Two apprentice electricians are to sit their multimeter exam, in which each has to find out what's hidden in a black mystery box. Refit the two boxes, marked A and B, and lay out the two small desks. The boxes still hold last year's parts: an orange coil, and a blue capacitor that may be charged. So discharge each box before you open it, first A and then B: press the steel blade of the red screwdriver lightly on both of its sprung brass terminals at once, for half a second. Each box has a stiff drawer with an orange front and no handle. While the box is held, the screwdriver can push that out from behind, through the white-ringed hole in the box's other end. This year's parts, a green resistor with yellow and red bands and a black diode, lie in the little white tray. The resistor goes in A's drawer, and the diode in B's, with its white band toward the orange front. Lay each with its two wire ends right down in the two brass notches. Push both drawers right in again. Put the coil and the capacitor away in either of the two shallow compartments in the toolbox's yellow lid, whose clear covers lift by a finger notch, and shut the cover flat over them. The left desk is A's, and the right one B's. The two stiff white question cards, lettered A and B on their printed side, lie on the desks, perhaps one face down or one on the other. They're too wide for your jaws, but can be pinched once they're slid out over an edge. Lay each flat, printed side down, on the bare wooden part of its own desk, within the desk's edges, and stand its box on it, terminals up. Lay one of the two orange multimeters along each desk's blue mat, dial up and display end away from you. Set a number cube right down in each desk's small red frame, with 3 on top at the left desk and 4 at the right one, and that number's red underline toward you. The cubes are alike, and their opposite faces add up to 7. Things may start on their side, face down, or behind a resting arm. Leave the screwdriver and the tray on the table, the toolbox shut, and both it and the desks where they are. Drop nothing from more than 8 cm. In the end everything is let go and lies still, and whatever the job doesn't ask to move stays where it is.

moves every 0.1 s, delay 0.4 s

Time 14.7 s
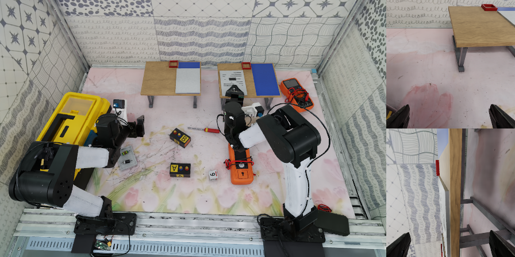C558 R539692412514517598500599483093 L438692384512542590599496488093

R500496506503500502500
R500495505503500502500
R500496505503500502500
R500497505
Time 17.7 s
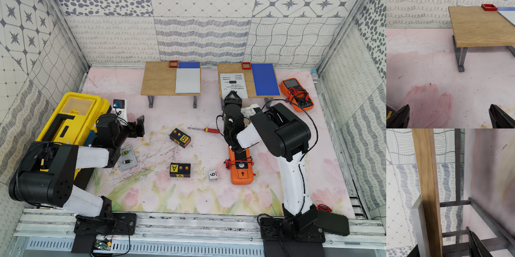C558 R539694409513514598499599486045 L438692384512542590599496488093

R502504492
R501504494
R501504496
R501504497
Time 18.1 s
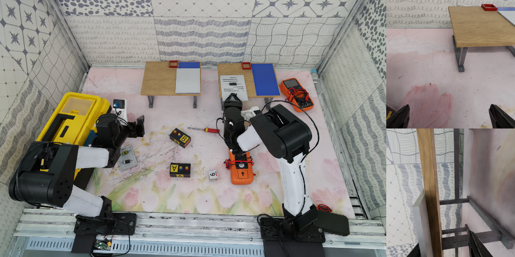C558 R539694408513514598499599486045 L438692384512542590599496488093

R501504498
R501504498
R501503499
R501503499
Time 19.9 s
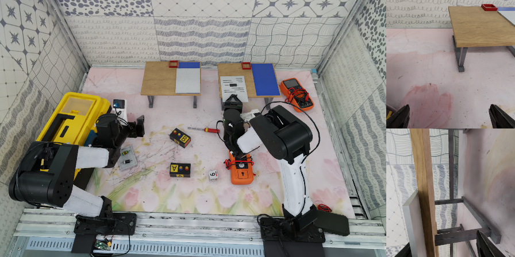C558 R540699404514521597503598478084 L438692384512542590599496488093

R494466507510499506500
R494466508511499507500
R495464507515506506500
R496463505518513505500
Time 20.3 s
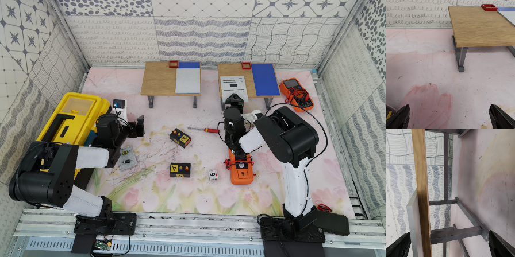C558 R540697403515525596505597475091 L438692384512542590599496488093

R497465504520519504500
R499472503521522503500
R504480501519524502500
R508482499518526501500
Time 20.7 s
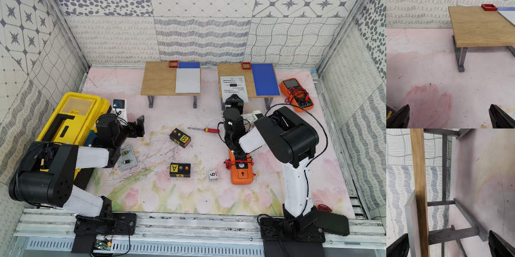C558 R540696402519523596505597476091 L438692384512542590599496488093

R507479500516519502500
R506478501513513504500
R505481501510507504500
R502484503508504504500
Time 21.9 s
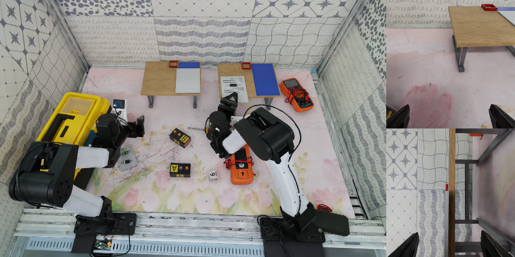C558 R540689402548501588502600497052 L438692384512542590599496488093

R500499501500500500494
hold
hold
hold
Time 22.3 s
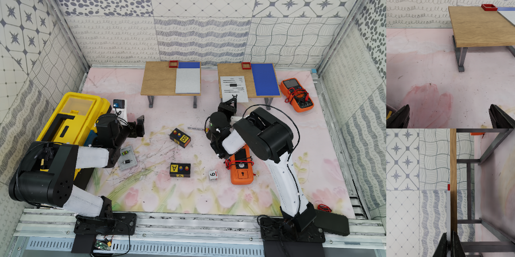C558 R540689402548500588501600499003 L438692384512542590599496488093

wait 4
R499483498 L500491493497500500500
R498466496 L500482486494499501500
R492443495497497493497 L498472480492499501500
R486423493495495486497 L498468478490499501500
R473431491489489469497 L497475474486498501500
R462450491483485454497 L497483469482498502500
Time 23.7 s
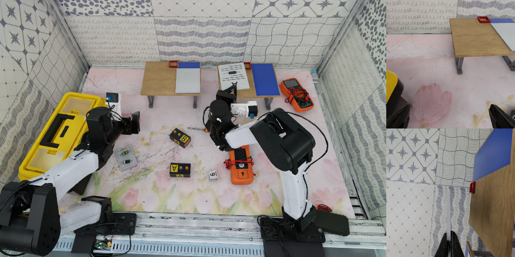C558 R534666401542498591522597492003 L437676377511547587599496490093

R451474492493479435497 L494475453477497502500
R451473491496479435497 L493474450476496502500
R451472491500478435497 L492474450476496503500
R451471491503478435497 L493475449476496503500
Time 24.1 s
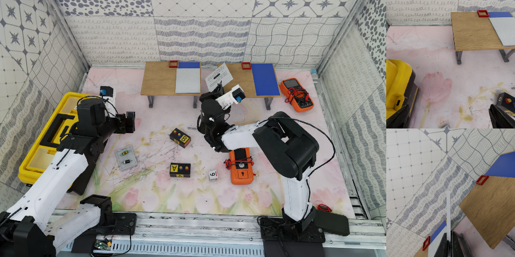C558 R520666400523502597576562481003 L436665368509560580600497491093

R450470490508477436497 L493484455478497503500
R450468489511477436497 L493492461480497503500
R448468488515477437497 L494502471484497502500
R448469488518477438497 L495505480489498502500
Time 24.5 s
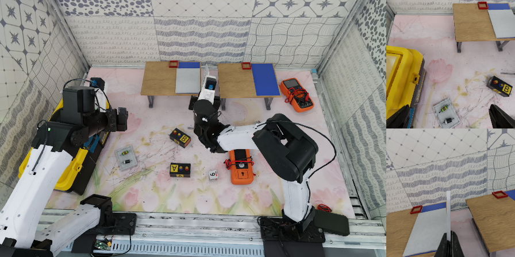C558 R505665398501504600600492500003 L434649356506572569600498494093

R447474489522477439497 L497506488493499501500
R447482490524477439497 L498502492496499501500
R441501496526478440497 L498500496
R436519500527478441497 L498499497
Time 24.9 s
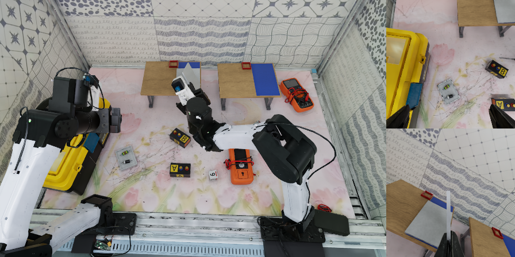C558 R491659397480503598573434517003 L433648349503581559600499496093

R442542509521483455497 L499498498
R452555515516488470497 L499498499
R464553516510492485497
R472543516508495496497
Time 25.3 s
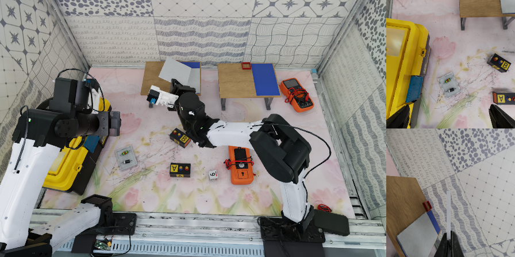C558 R478659398463502593526404513003 L432649348503582557600500496093

R482522513508497503497
R487506511508498507497
R493503506506498506498
R496505503504499505497
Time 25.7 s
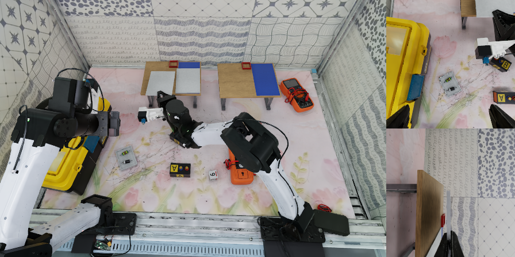C558 R464686404454511588493401508003 L432648348502582557600500497093

R498503502503499504497
R499502501502499503497
R500501501501499503497
hold
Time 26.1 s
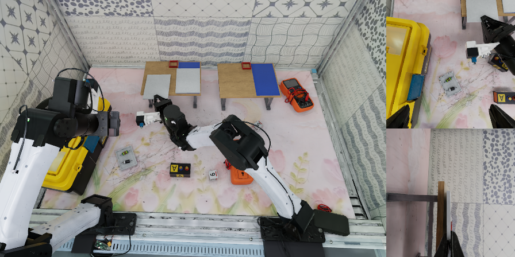C558 R462688406453505588496400503003 L432648348502582557600500497093

hold
hold
R500500501500499503540
R500500501500499502540
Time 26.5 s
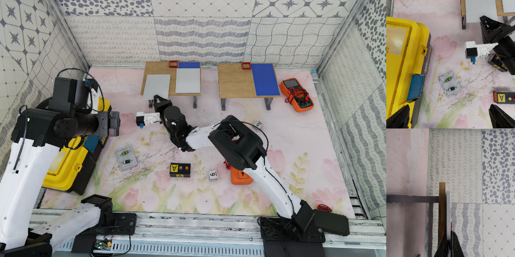C558 R462688406453504588497400503003 L432648348502582557600500497093

R500498500500500502540
R500497500500500502540
R500497500500501502540
R500498500500501501524
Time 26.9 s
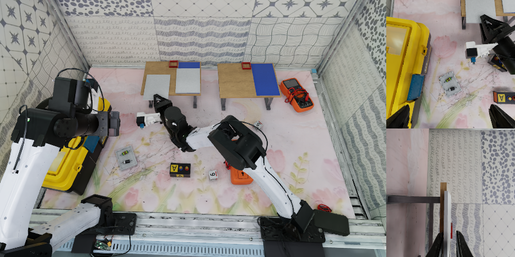C558 R462689406452504588497400502041 L432648348502582557600500497093

R500498500500501501508
hold
hold
hold
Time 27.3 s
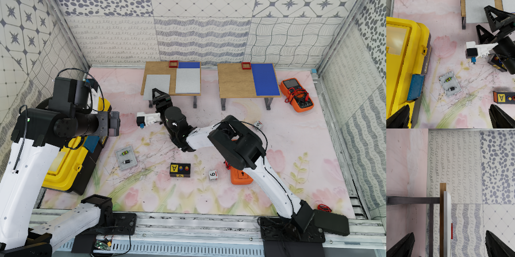C558 R462689406452503588499400502090 L432648348502582557600500497093

hold
R499502506496507497500
R498505511491513494500
R499512514489515493500
R500523509488514491500
R502537502489510491500
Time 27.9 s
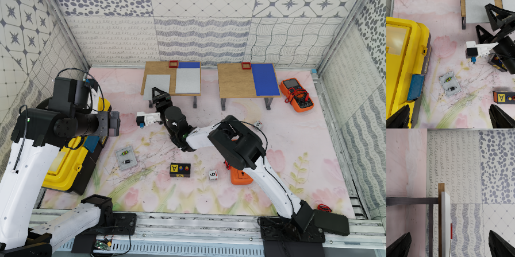C558 R462687408455503589500400503092 L432648348502582557600500497093

R503546498491506491500
R503537496493503493500
R501523496495502495500
R500509496497501497500
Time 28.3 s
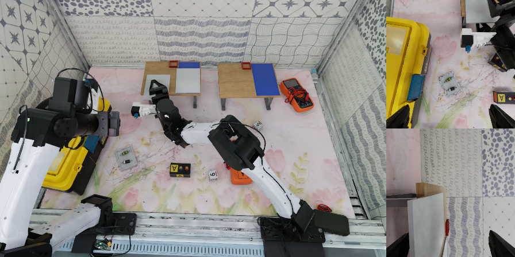C558 R461688412466509594499400509092 L432648348502582557600500497093

R499504496
R498504496499500498460
R498504496499500498460
R498503496499500498471
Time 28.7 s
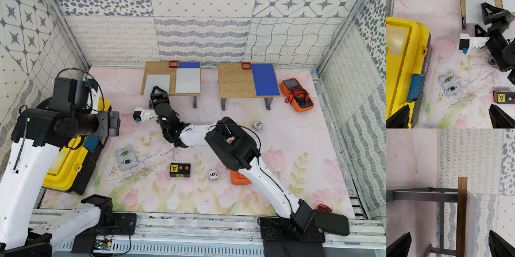C558 R462695412468514594496401513092 L432648348502582557600500497093

R498503497499500498491
R499501498499500499495
R499503498
R499503498
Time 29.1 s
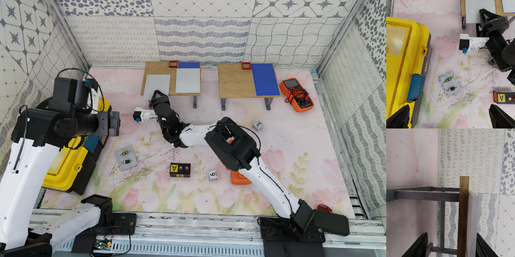C558 R462695411469515594495401514049 L432648348502582557600500497093

R500503498
R500503498
R500503498
R500503499
R500503499
R500503499
R500503498
R500503499
R500503499
R500503499
R500503499
R500503499
R500503499
R500503499
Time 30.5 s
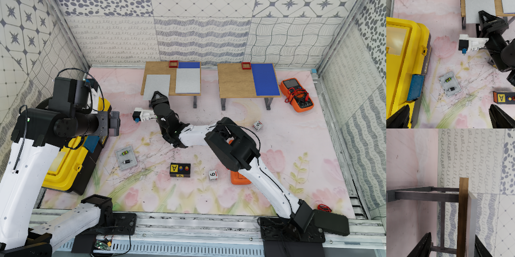C558 R462695411469515594495401514044 L432648348502582557600500497093

R500503499
R500503499
R500503499
R500502499
R500503499
R500503499
R500503499
R500502499
R500502499
R500502499
R500502499
R500502499
R500503500
R500504500
R500504500
R500504500
R502504506
R503504512
R502504517
R502504521
R503504525
R503504526
R506504529
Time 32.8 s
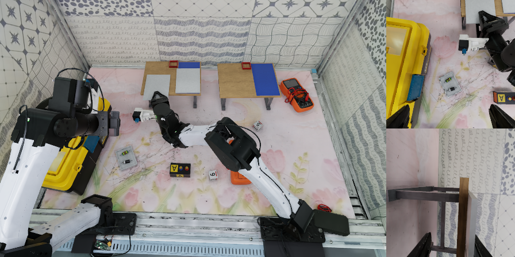C558 R462695411469516594494401515044 L432648348502582557600500497093

R508505531
R510505531
R511505532
R512505527502502500500
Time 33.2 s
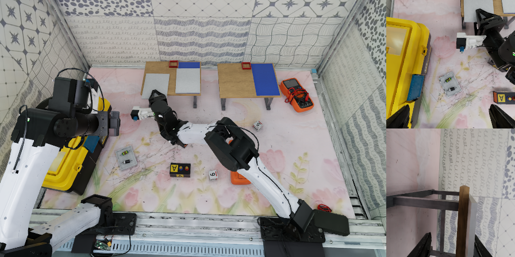C558 R459695414468517593493401516044 L432648348502582557600500497093

R513505523502502500500
R513505519502503500500
R513505519502503500500
R513505518502503500500
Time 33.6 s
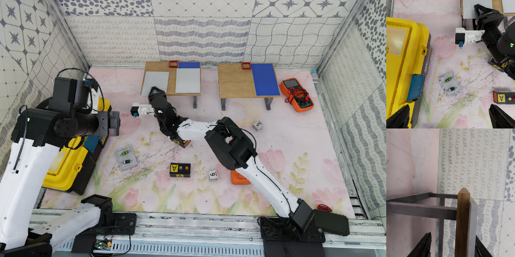C558 R459695418467517593493401516044 L432648348502582557600500497093

R513505518502503501500
R513505516502503500500
R511505512
R509505508
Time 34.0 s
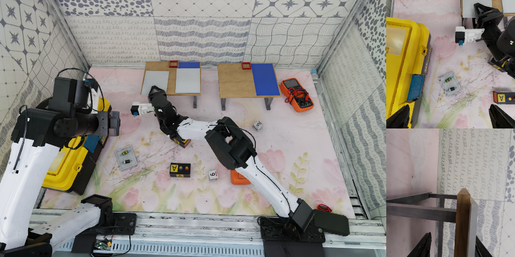C558 R459695419467517593494401515044 L432648348502582557600500497093

R506505504
R504505502
R504505501
R504505501
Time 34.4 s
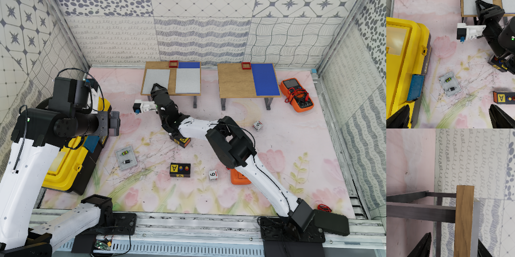C558 R461695422467514593494401513044 L432648348502582557600500497093

R504505501
R504505501
R504505501
R503504501
R503504501
R504504504
R505504508
R505504507
R504504505
R502504501
R501504501
R501504501
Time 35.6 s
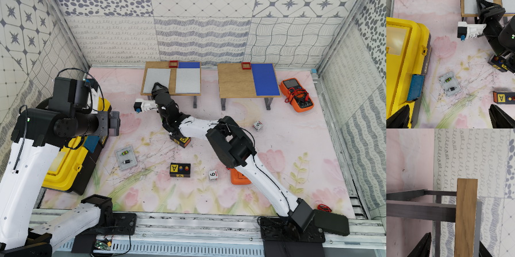C558 R462695424469514594495401513044 L432648348502582557600500497093

R501504501
R501504501
R501504501
R500495498498499500540
R498487496498499500540
R497473496500498502529
R496456497503498505508
R495455497504498505505
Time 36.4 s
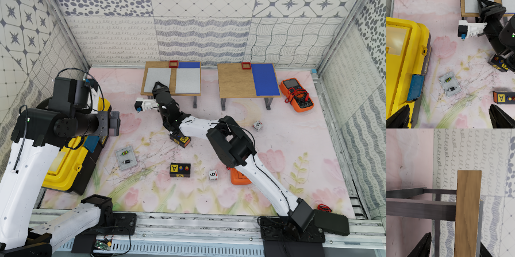C558 R462697424469516594493401515062 L432648348502582557600500497093

R495453498504498506500
R493453497505498507500
R493453498505498507500
R493453498505498507500
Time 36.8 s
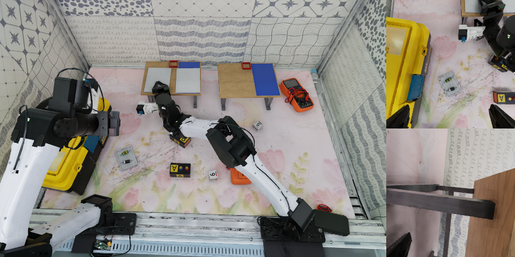C558 R464700424471522593488402519092 L432648348502582557600500497093

R493453498506498507500
R492453498506498508500
R491454498507497509500
R489456498507497509500
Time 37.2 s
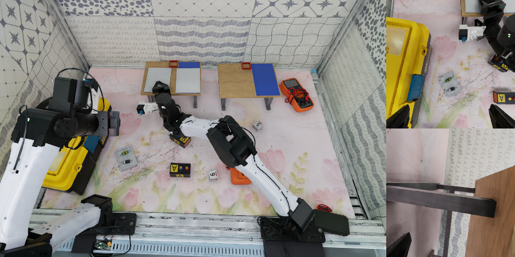C558 R464700423471523593488403520092 L432648348502582557600500497093

R489464497506497508500
R490478497504497506500
R493491498502498504500
R495498498
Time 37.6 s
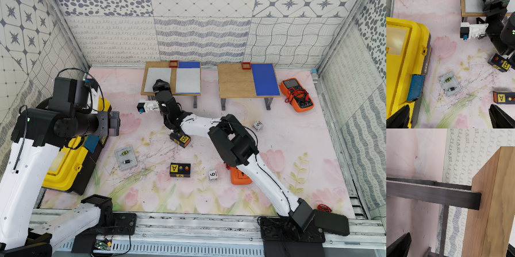C558 R465693424471520594490402518092 L432648348502582557600500497093

R495500498
R496501498
R497502498
R497500482
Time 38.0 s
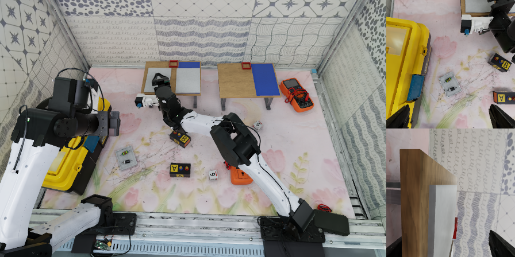C558 R464689424470516594494401515092 L432648348502582557600500497093

R498499466
R499497451
R499489446
R502475452502503502500
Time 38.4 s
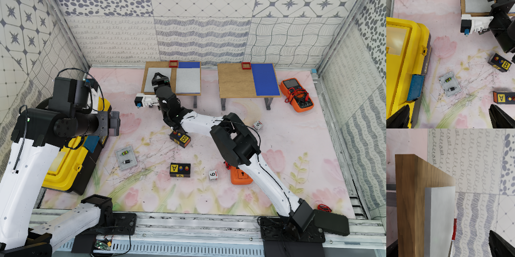C558 R464688424469515594495401515092 L432648348502582557600500497093

R507467459502504503500
R526455471498510507500
R543448479494514511500
R566460481488521517500
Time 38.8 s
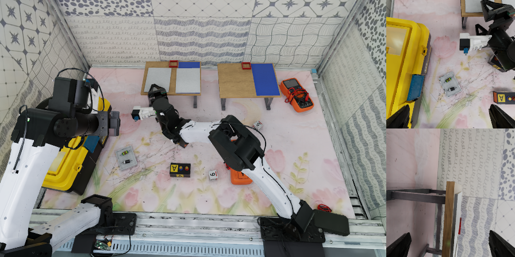C558 R460689406465519592491402517092 L432648348502582557600500497093

R581477479483525521500
R591501474479527522500
R594516472476529523500
R595521470475529523500
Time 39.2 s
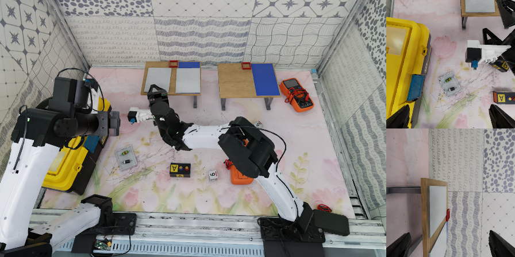C558 R467671396469516594505402519092 L432648348502582557600500497093

R597519470475530525500
R598517469475531525500
R598518466474531525500
R597521464473530523500
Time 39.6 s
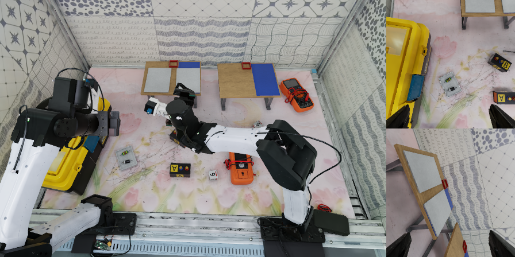C558 R494665383486530594541415533092 L432648348502582557600500497093

R597525460472528522500
R595528458471527522500
R593529455470526522500
R589529454470524522500
